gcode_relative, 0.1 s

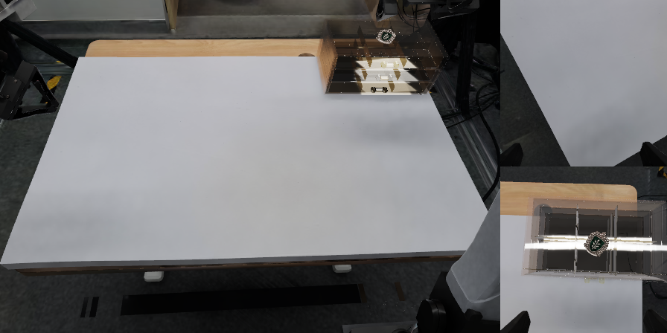R 489 -366 205, 49 1 -87, 2 -100 0, 95. L 303 208 213, 42 -24 -88, -50 -87 0, 95. Camera -51 -58 534, 57 -5 -82, -6 -100 3

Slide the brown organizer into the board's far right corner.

M2
